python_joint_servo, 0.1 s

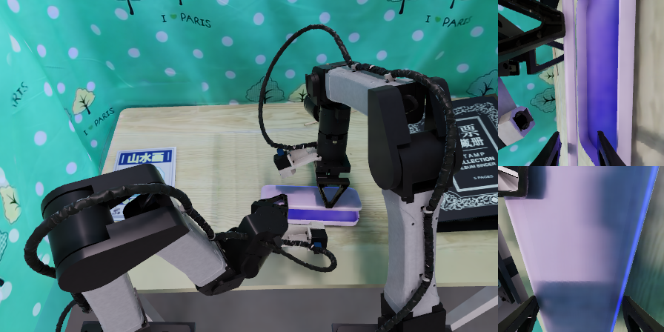R joints 14 122 94 -86 -6 -75, 293 -137 53, -42 1 -91, 91 -4 -42, 80. L joints -60 99 22 49 -32 66, 261 -40 49, 83 -38 -40, -42 3 -91, 37. Camera -132 -2 700, 61 4 -79, 2 -100 -4
right.servo_j([0.249, 2.137, 1.638, -1.493, -0.111, -1.304])
right.gripper.move(0.080)
left.servo_j([-1.039, 1.721, 0.379, 0.856, -0.554, 1.156])
left.gripper.move(0.037)

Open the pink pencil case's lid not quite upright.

right.gripper.move(0.076)
left.servo_j([-1.017, 1.755, 0.392, 0.905, -0.535, 1.174])
left.gripper.move(0.036)
